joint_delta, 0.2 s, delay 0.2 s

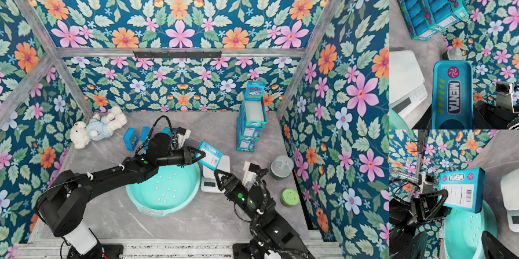R joints 34 21 20 -8 -1 65, 217 -158 230, 81 56 -20, 9 -45 -89, 69. L joints -42 98 62 17 31 -52, 311 -91 218, 26 -92 -29, -38 -37 85, 33. Camera -112 -61 905, 63 -1 -78, -1 -100 0

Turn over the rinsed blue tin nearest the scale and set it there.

R373543579337363253501 L483595680234464765490
